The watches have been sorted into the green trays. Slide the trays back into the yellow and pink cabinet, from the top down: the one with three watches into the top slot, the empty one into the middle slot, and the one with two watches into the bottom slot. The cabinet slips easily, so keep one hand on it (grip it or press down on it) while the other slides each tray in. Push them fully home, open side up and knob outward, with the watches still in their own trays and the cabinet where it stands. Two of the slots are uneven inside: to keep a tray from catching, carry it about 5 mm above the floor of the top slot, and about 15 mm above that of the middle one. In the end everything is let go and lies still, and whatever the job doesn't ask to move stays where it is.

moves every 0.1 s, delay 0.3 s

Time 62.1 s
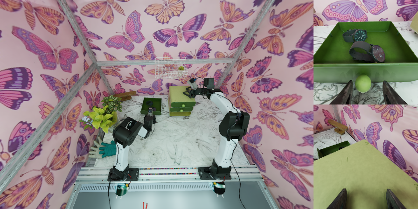C550 R557639406428544554560499580059 L482689381508535593600501491046

R500512497496499499500 L497502505
R500512497496499499500 L498500503
R500512497496499499500 L499499502
R500512497496499499500 L500498502
R500512497496499499500
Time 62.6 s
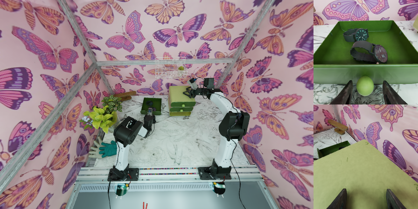C550 R557639406428544554560499580059 L482690382508535593600501491046

R500512497496499499500
R500512497496499499500
R499512497496499499500 L500500500499500500460
R499512497496499499500 L500500500499500500460
R500512497496499499500 L500501499499500500474
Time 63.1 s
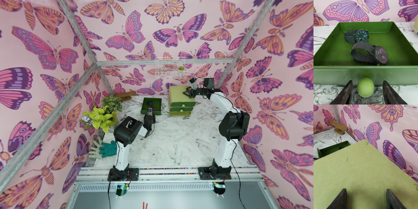C550 R557639406428544554560499580059 L482690383508534594600501491046

R500512497496499499500 L500501499499500500478
R500512497496499499500 L500501499499500500478
R500512497496499499500 L500501499499500500478
R500512497496499499500 L497494500501498500490
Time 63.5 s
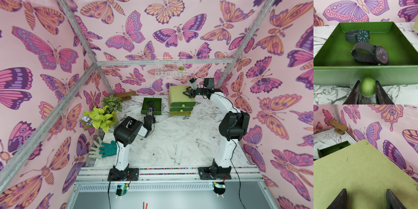C550 R557639406428544554560499580059 L482690383508534594600501491024

R500512497496499499500 L495488500502496500490
R500512497496499499500 L494483490503493499490
R500512497496499499500 L493478479504490499490
R500512497496499499500 L492478465504488499490
R500512497496499499500 L495478457504488499490
R500512497496499499500 L496479462504490498490
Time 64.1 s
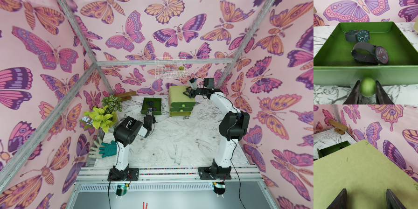C550 R557639406428544554560499580059 L481690382506535594600501493024

R500512497496499499500 L495479463505490497490
R500512497496499499500 L494479461505490497490
R500512497496499499500 L494479457506490497490
R500512497496499499500 L496480455506491497490
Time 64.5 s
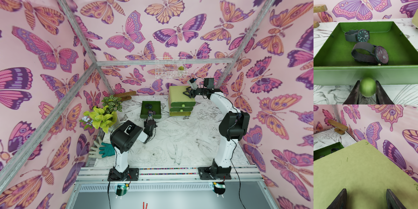C550 R557639406428544554560499580059 L481688370500537593600504498024

R500512497496499499500 L495482456506491496490
R500512497496499499500 L494483457506490496490
R499512497496499499500 L494484457506490496490
R500512497496499499500 L494486456506491497490
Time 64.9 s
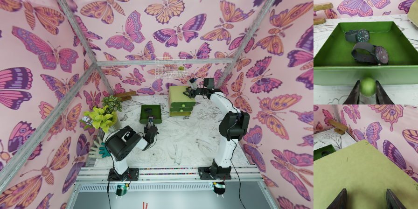C550 R557639406428544554560499580059 L482687355497537593600506500024

R500512497496499499500 L492489456506492497490
R500512497496499499500 L494491457506493498490
R500512497496499499500 L497492459506493498490
R500512497496499499500 L499491463506494498490
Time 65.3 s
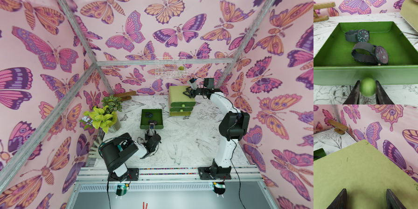C550 R557639406428544554560499580059 L485686341498537593600506500024

R500512497496499499500 L505491467506495498490
R500512497496499499500 L511489471507496498490
R500512497496499499500 L517488475507498498490
R500512497496499499500 L523488481507498498490
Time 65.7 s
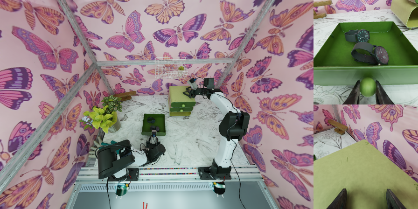C550 R557639406428544554560499580059 L490687327501537593600506496024

R500512497496499499500 L524491486506498500490
R499512497496499499500 L527491490506498501490
R499512497496499499500 L520490493507498501490
R500512497496499499500 L522490496507498501490
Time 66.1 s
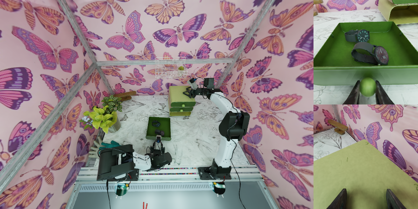C550 R557639406428544554560499580059 L500686319508538592599503490024

R500512497496499499500 L524490498507498502490
R500512497496499499500 L532489499507498502490
R500512497496499499500 L524488499507498502490
R500512497496499499500 L524489500507498502490
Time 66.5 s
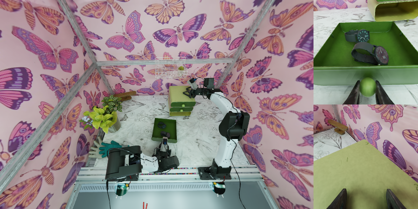C550 R557639406428544554560499580059 L511687316511539591599503486024

R500512497496499499500 L525490501507498502490
R500512497496499499500 L533490503507499503490
R500512497496499499500 L537488503507499502490
R500512497496499499500 L535487504507499502490
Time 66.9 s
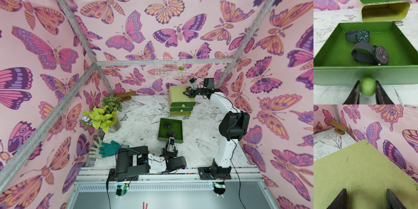C550 R557639406428544554560499580059 L523687316514539591599503484024

R500512497496499499500 L530488504506499502490
R500512497496499499500 L516491502506499503490
R500512497496499499500 L511491502506498504490
R500512497496499499500 L510492503505498503490
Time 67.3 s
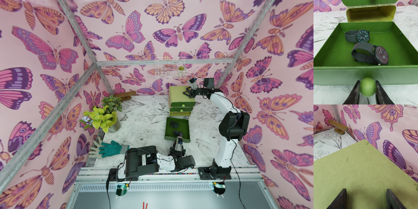C550 R557639406428544554560499580059 L537686317516538591598501483024

R500512497496499499500 L513491504505498502490
R500512497496499499500 L511490504505498501490
R500512497496499499500 L507491504505498502490
R499512497496499499500 L505491504505498501490
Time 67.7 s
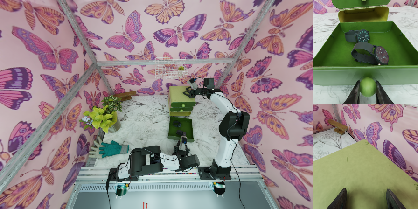C550 R557639406428544554560499580059 L543685318516537591598502482024

R499512497496499499500 L504491504505497501490
R500512497496499499500 L504491505505497499490
R500512497496499499500 L505490505505496498490
R500512497496499499500 L504490505505496499490
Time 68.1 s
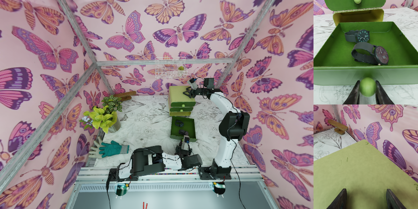C550 R557639406428544554560499580059 L546684318517537591598502481024

R500512497496499499500 L502490505505496499490
R500512497496499499500 L498490504505496499490
R500512497496499499500 L495492504505496500490
R500512497496499499500 L495492504505496500490
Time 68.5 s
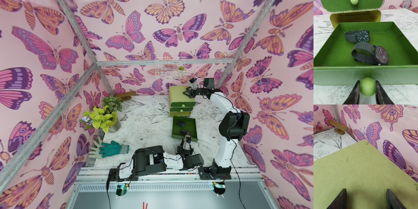C550 R557639406428544554560499580059 L549684318518536592598501480024

R500512497496499499500 L495492504505496500490
R500512497496499499500 L495492504505496500490
R500512497496499499500 L495492504505496500490
R500512497496499499500 L495493503504496500490
R500512497496499499500 L496494503504497500490
R500512497496499499500 L498496502502498500490
R500512497496499499500 L499497501
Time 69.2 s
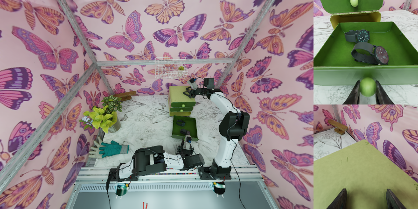C550 R557639406428544554560499580059 L549683319517535592598501481024

R499512497496499499500
R500512497496499499500
R500512497496499499500
R500512497496499499500
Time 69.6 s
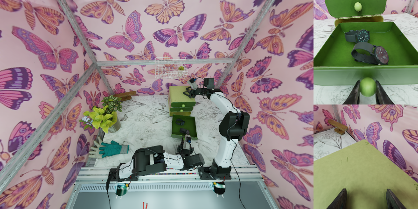C550 R557639406428544554560499580059 L548682320515532594599502484024

R500512497496499499500
R500512497496499499500
R500512497496499499500
R500512497496499499500 L502501502499502499490
R500512497496499499500 L503501504498503498490
R500512497496499499500 L501501507498503498490
R500512497496499499500 L499502508497503498490
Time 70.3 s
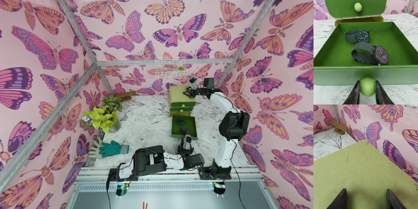C550 R557639406428544554560499580059 L548682320515532594599502484024

R500512497496499499500 L498503508497503499490
R500512497496499499500 L497502508498502499490
R499512497496499499500 L498501508
R500512497496499499500 L497500508
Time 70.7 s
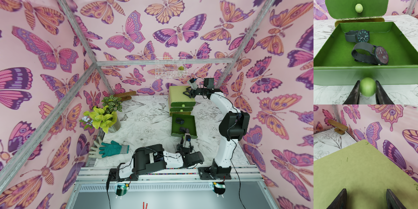C550 R557639406428544554560499580059 L548682322514532594599501484024

R500512497496499499500 L494501506498502498490
R500512497496499499500 L492502504498501498490
R500512497496499499500 L491502502499500498490
R500512497496499499500 L490501501499499498490
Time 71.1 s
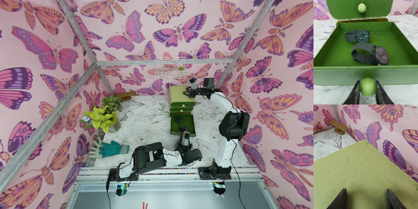C550 R557639406428544554560499580059 L546682326513532594599501486024

R500512497496499499500 L492501501499499498490
R500512497496499499500 L492501503499498499490
R500512497496499499500 L494501505
R500512497496499499500 L496502508
